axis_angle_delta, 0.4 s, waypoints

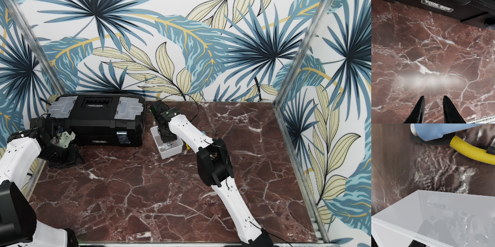R 490 13 40, 36 8 -93, -88 -29 -37, 16. L 297 333 129, 24 -27 -93, 11 -95 30, 27. Camera -108 -61 880, 62 -1 -78, 0 -100 1

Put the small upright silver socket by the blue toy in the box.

right position: 0.0 0.0 0.7; rotation: 0.64 -0.75 0.18 0.6; gripper: 2.6
left position: 0.0 0.0 0.0; rotation: 0.33 -0.20 -0.92 0.1; gripper: 2.6
